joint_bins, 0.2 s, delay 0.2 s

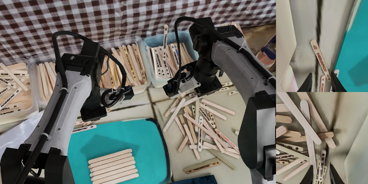R joints -3 136 112 -68 1 -102, 451 -252 35, -1 -1 -100, 99 16 -2, 26. L joints -21 143 125 -74 0 65, 448 60 35, -1 1 -100, -100 -8 1, 30. Camera 147 6 758, 42 -10 -90, -22 -97 1

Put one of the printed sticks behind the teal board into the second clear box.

130 127 124 132 129 132 35 128 127 120 137 128 123 83
